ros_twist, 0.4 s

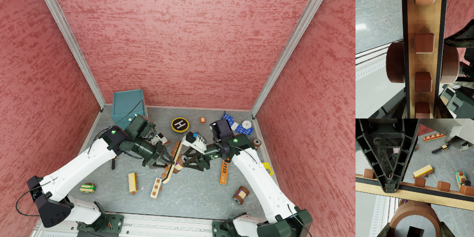R 203 -70 292, -11 84 -52, 96 -5 -27, 51. L 179 -3 300, -21 -79 -57, 20 -60 77, 31. Camera -78 -48 896, 63 3 -77, 6 -100 1

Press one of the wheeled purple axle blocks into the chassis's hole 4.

right_twist: {linear: {x: 0.006, y: 0.011, z: 0.014}, angular: {x: 0.03, y: -0.04, z: 0.01}}
right_gripper: {position: 0.009}
left_twist: {linear: {x: -0.008, y: -0.001, z: -0.008}, angular: {x: 0.01, y: 0.03, z: -0.02}}
left_gripper: {position: 0.000}
